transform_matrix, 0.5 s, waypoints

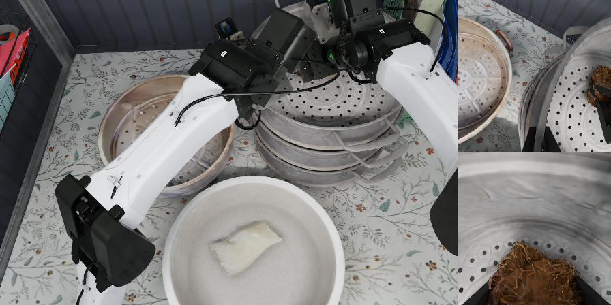R 555 -81 184, 60 29 -75, 42 -91 -2, 74. L 449 38 226, 62 8 -78, 39 -89 22, 9. Camera 3 1 793, 48 11 -87, 6 -99 -10
right matrix: 0.685 0.418 0.597 0.555 0.303 -0.908 0.289 -0.081 0.663 -0.017 -0.748 0.184; gripper: 0.074
left matrix: 0.679 0.394 0.619 0.449 0.445 -0.892 0.080 0.038 0.584 0.222 -0.781 0.226; gripper: 0.009

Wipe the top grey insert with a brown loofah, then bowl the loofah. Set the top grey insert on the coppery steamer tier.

right matrix: 0.744 0.412 0.527 0.482 0.331 -0.911 0.245 -0.092 0.581 -0.008 -0.814 0.182; gripper: 0.034
left matrix: 0.680 0.393 0.619 0.449 0.444 -0.893 0.080 0.038 0.584 0.220 -0.781 0.226; gripper: 0.000
